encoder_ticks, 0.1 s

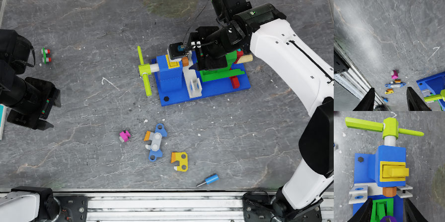R joints 24 108 90 -50 -24 -79, 375 -68 145, 14 51 -85, 94 22 28, 47. L joints -5 76 69 -84 9 -78, 211 264 174, 0 -16 -99, 96 -28 4, 47. Camera 3 6 815, 32 -1 -95, -1 -100 1
2318,3279,3071,1477,1777,1148,47,1996,2910,2837,1097,2145,1157,47

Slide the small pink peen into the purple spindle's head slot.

2315,3273,3075,1464,1795,1144,47,1996,2910,2837,1097,2145,1157,47
